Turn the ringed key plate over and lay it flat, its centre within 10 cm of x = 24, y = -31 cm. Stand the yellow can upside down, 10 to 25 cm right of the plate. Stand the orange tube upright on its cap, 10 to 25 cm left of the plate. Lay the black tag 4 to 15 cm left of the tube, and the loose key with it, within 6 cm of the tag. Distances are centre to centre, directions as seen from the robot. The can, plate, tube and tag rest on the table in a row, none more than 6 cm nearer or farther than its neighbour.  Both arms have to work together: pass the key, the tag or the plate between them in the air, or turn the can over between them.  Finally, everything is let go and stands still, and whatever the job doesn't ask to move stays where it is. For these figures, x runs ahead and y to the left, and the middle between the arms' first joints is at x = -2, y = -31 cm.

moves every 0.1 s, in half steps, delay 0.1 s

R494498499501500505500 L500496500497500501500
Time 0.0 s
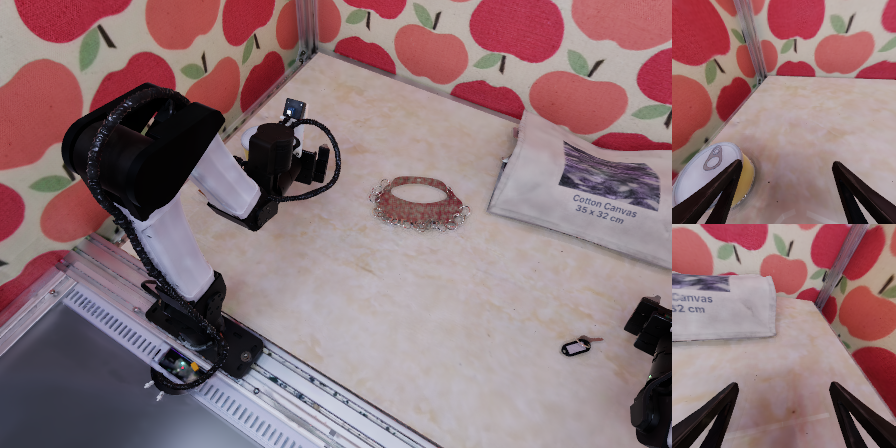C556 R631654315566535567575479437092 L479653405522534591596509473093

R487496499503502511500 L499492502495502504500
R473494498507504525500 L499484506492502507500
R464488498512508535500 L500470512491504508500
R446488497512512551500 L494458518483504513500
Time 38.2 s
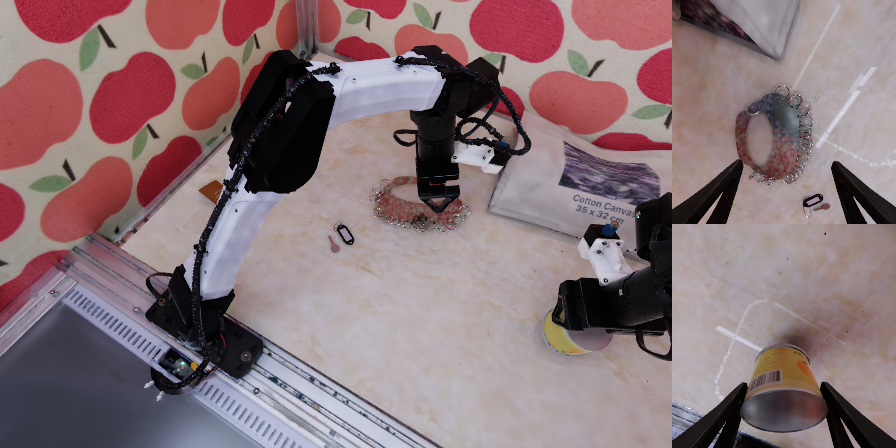C556 R587654311496599513600505496073 L542655374516599499493501400091

R510532455471498495490 L455548497500510532500
R505532468480498498490 L465540496498506524500
R499530474487498499490 L471532495498506520500
R497532473488500500490 L473530494496504519500
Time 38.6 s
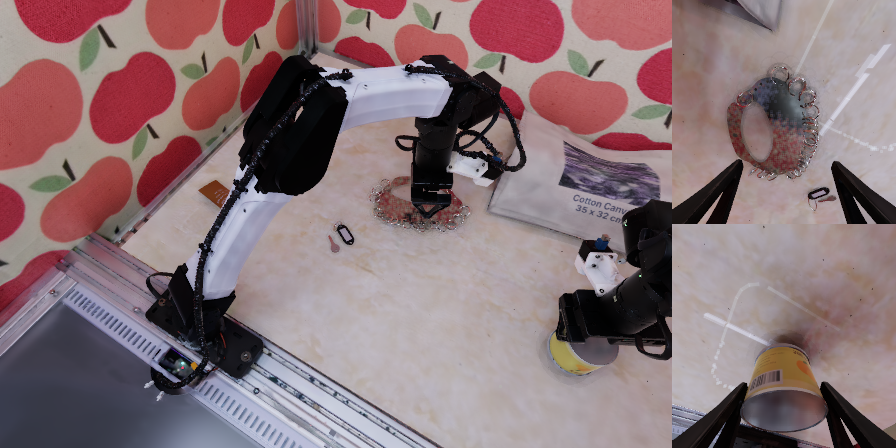C556 R589658307500600503600500496073 L539659375507600501490502401091

R495532472487500502490 L474530492494504518500
R495530472486500504490 L474530492494504518500
R496522475487500502490 L474528492495504516500
R494518474487500502490 L474526492495504516500
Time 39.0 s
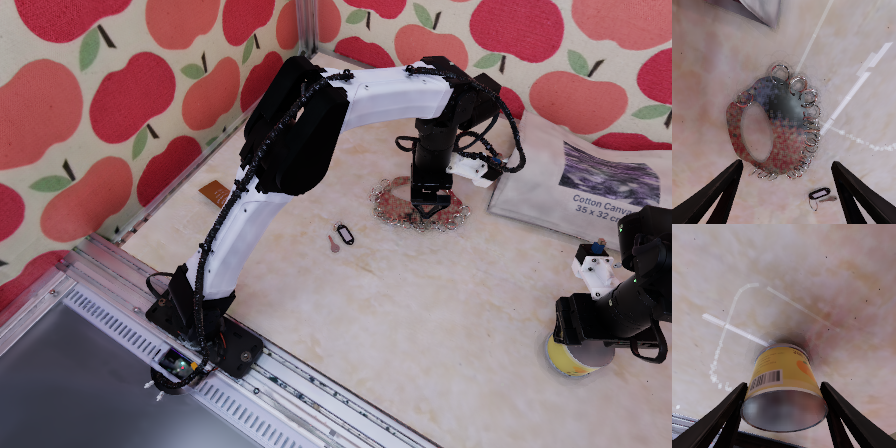C556 R590661307500600503600500496073 L539659375506600501489502401091

R494514471486500504490 L474526492495504516500
R495514469486500504490 L474526492495504516500
R493514468486500504490 L474526492495504516500
R493514468486500504490 L474526492495504516500
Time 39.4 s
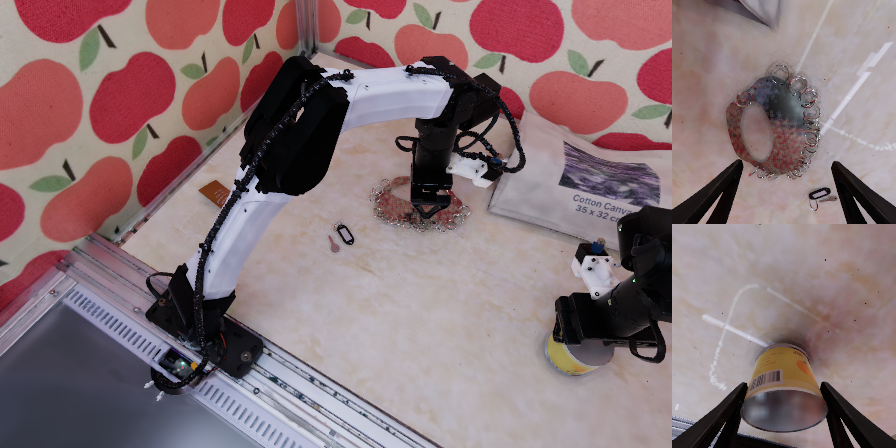C556 R590661308500600504600500496073 L539660375506600502489502401091

R495514469485500503490 L477524492494502515500
R495512469486500504490 L482518492496502511500
R495512469486500504490 L487508495498500508500
R495512469486500504490 L492500498
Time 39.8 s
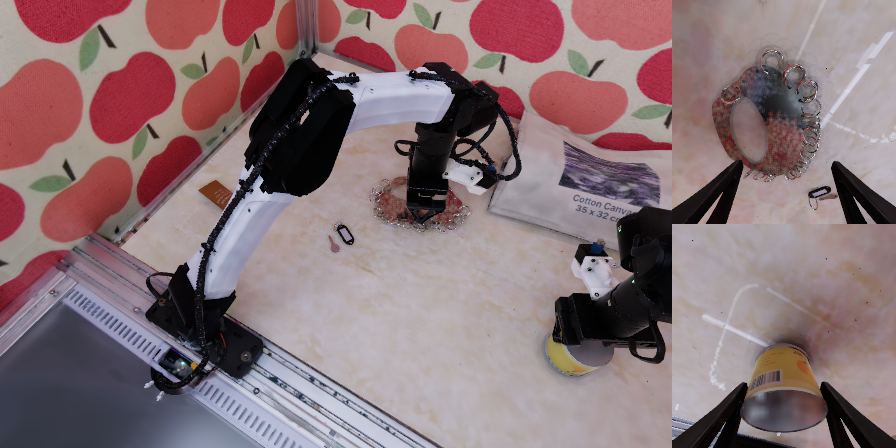C556 R590661307500600504600500496073 L536663374501600500488500401091

R494512471486500504490 L495500497
R494512471486500504490 L495500497
R494512471486500504490 L497500498
R495510472486500504490 L497500498
R495510472487500502490
R495510472487500502490
R495510472487500502490
R495510472486500504490
R494508474487500502490
